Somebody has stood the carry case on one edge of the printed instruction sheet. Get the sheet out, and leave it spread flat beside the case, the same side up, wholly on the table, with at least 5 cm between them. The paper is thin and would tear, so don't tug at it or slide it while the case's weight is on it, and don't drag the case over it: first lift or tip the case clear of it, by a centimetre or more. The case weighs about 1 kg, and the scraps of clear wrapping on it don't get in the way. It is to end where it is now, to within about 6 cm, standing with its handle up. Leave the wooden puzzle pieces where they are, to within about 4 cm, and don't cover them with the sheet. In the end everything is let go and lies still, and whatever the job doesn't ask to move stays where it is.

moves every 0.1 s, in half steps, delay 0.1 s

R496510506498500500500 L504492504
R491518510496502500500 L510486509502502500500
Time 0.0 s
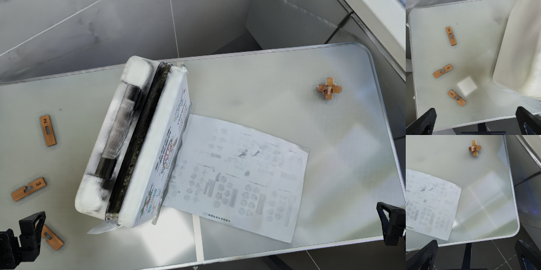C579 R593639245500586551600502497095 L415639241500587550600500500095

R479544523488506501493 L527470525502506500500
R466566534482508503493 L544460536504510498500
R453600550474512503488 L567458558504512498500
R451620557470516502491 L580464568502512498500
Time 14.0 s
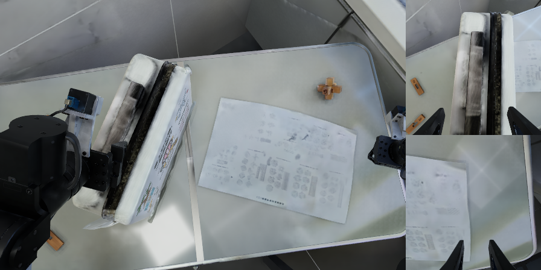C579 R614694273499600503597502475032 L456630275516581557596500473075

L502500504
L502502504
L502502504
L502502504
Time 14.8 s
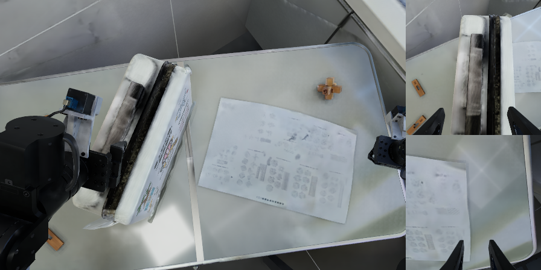C579 R614694273499600503597501475032 L456629275516580558596500472075

L500506504
L500506504
L500506504
L500506504
L502506502
L502506502
L502504502
L502504502
L500504500
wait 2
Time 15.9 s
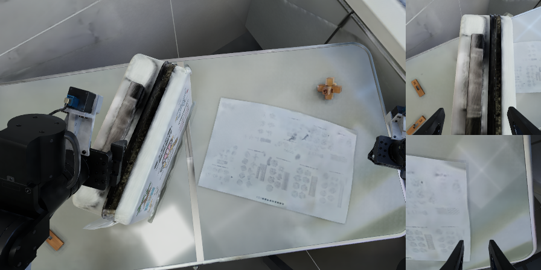C579 R614694273499600503597501475032 L456630275516580557596500472075

done
